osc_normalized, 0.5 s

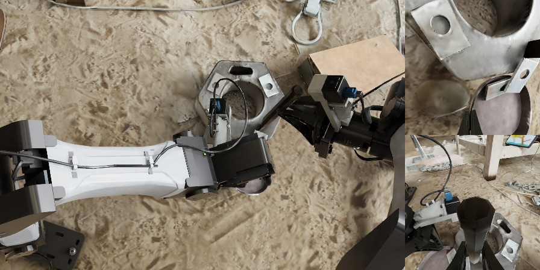R 318 -124 184, 14 93 -33, 99 -15 -1, 20. L 234 -63 56, 43 -19 -88, 21 -93 30, 4. Camera -2 4 851, 32 -2 -95, 30 -95 12

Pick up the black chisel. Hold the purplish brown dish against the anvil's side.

[-0.101, 0.036, -0.013, -0.005, 0.016, 0.015, 1.00, 0.000, 0.000, 0.000, 0.000, 0.000, 0.000, 1.00]
